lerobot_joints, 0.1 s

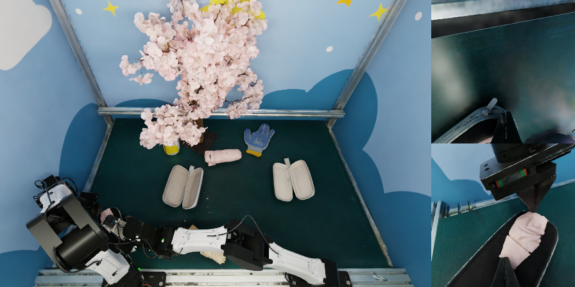R joints 84 153 121 10 7 4, 154 395 52, 29 87 -41, 95 -32 -2, 0. L joints 47 92 55 -46 17 -36, 234 474 44, 28 -15 -95, 95 -11 29, 0. Camera -122 67 891, 63 -3 -78, -1 -100 3
{"right_j1.pos": 83.7, "right_j2.pos": 153.5, "right_j3.pos": 120.9, "right_j4.pos": 9.8, "right_j5.pos": 7.0, "right_j6.pos": 3.7, "right_grip.pos": 0, "left_j1.pos": 46.6, "left_j2.pos": 92.3, "left_j3.pos": 54.7, "left_j4.pos": -45.9, "left_j5.pos": 16.7, "left_j6.pos": -36.4, "left_grip.pos": 0}

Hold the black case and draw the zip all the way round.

{"right_j1.pos": 83.4, "right_j2.pos": 154.8, "right_j3.pos": 120.3, "right_j4.pos": 7.5, "right_j5.pos": 7.2, "right_j6.pos": 3.6, "right_grip.pos": 0, "left_j1.pos": 48.2, "left_j2.pos": 92.1, "left_j3.pos": 52.9, "left_j4.pos": -51.1, "left_j5.pos": 14.8, "left_j6.pos": -34.0, "left_grip.pos": 0}
